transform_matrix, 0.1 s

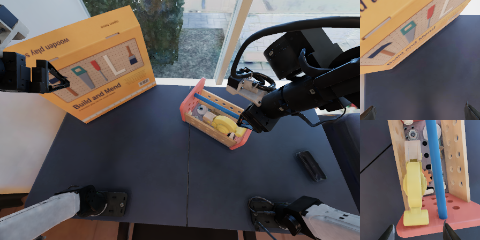R 256 -155 215, 20 21 -96, 76 -65 2, 50. L 272 354 322, 49 -1 -87, -1 -100 1, 92. Camera 72 17 559, 44 4 -90, 5 -100 -2
right matrix: 0.620 0.759 0.199 0.256 0.730 -0.651 0.206 -0.155 0.286 0.018 -0.958 0.215; gripper: 0.050
left matrix: 0.874 -0.010 0.485 0.272 -0.005 -1.000 -0.011 0.354 0.485 0.007 -0.874 0.322; gripper: 0.092

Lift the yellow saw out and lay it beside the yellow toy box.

right matrix: 0.579 0.792 0.195 0.256 0.764 -0.610 0.210 -0.144 0.285 0.027 -0.958 0.209
